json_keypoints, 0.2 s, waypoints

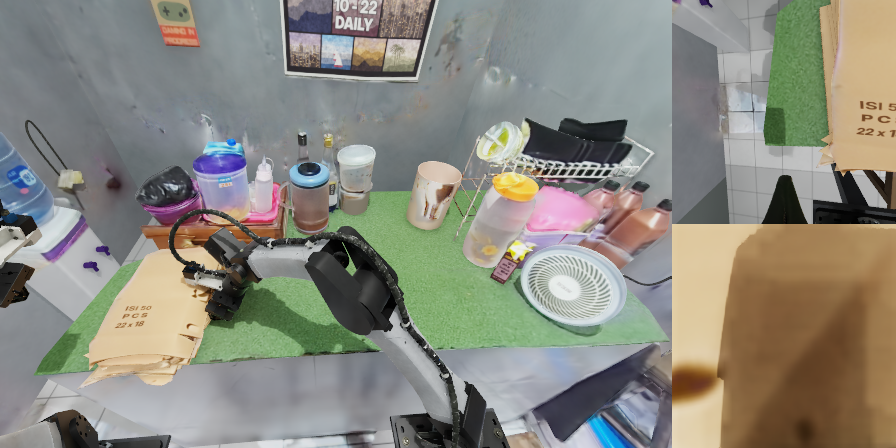R 314 172 14, 10 53 -84, 98 -20 0, 88. L 214 437 215, 34 16 -93, -2 -98 -18, 0. Camera -83 -65 637, 73 -8 -67, -8 -100 4
{"right": {"points": [301.6, 109.1, 115.4, 260.9, 182.9, 14.2, 367.1, 161.5, 13.9]}, "left": {"points": [172.9, 418.1, 326.3, 214.0, 427.1, 213.4, 214.4, 446.8, 216.9]}}

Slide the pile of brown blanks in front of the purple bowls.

{"right": {"points": [300.6, 128.1, 109.3, 260.4, 205.2, 10.3, 367.0, 183.3, 9.8]}, "left": {"points": [174.0, 419.0, 326.8, 214.6, 426.9, 213.7, 215.2, 446.6, 217.1]}}
